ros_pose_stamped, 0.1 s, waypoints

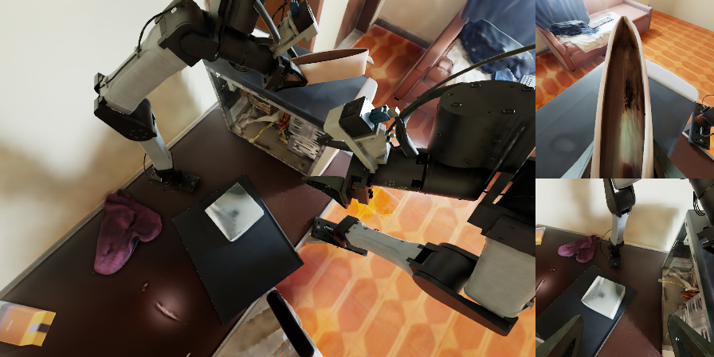R 39 -144 467, 5 87 -48, 100 -6 -1, 79. L 259 -58 423, 37 -78 -51, -90 -43 1, 44. Camera -116 -115 767, 30 12 -95, 33 -94 -2
right_pose: {position: {x: 0.0394, y: -0.1444, z: 0.4669}, orientation: {x: -0.628, y: -0.589, z: -0.367, w: 0.351}}
right_gripper: {position: 0.0789}
left_pose: {position: {x: 0.2592, y: -0.0576, z: 0.4228}, orientation: {x: 0.735, y: -0.461, z: 0.419, w: 0.268}}
left_gripper: {position: 0.0438}

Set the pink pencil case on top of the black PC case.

right_pose: {position: {x: 0.0394, y: -0.1443, z: 0.4664}, orientation: {x: -0.628, y: -0.589, z: -0.367, w: 0.351}}
right_gripper: {position: 0.0801}
left_pose: {position: {x: 0.2763, y: -0.0550, z: 0.4006}, orientation: {x: 0.750, y: -0.447, z: 0.417, w: 0.253}}
left_gripper: {position: 0.0000}
